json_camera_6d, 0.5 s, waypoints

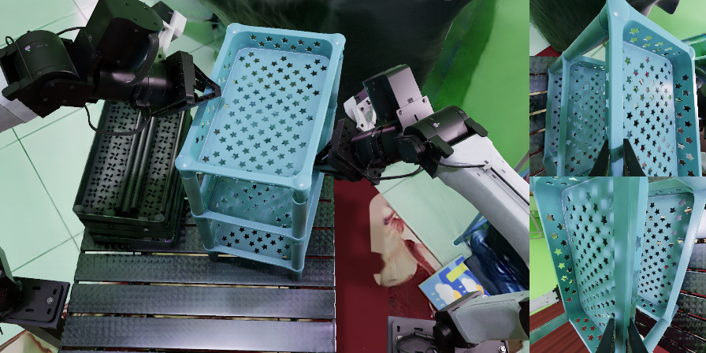R 89 -20 884, -66 19 72, 70 49 52, 11. L -78 -122 787, 69 0 73, 72 -17 -68, 12. Camera 988, 0 -47 -88
{"right": {"position": [0.089, -0.020, 0.884], "rotation": [0.252, -0.853, 0.458, 0.704, 0.486, 0.517], "gripper": 0.011}, "left": {"position": [-0.078, -0.122, 0.787], "rotation": [-0.125, -0.985, 0.120, 0.716, -0.173, -0.677], "gripper": 0.012}}

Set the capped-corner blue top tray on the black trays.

{"right": {"position": [0.089, -0.017, 0.892], "rotation": [0.246, -0.855, 0.457, 0.684, 0.487, 0.543], "gripper": 0.000}, "left": {"position": [-0.075, -0.120, 0.790], "rotation": [-0.116, -0.987, 0.108, 0.704, -0.158, -0.692], "gripper": 0.000}}
